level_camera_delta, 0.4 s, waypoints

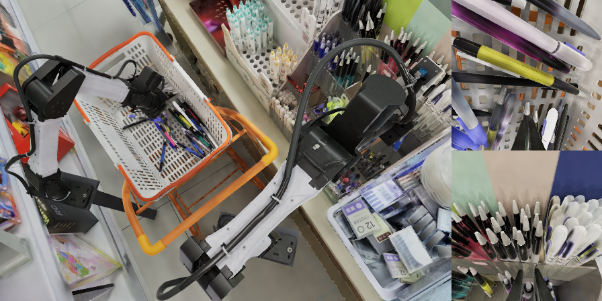R 253 563 262, 75 42 51, 57 -1 -82, 10. L -378 1044 509, 15 96 24, 70 -28 65, 2. Camera 907, -13 95 30, 99 14 0

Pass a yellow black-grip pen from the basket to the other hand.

R493546496500500502490 L505496514502500497499
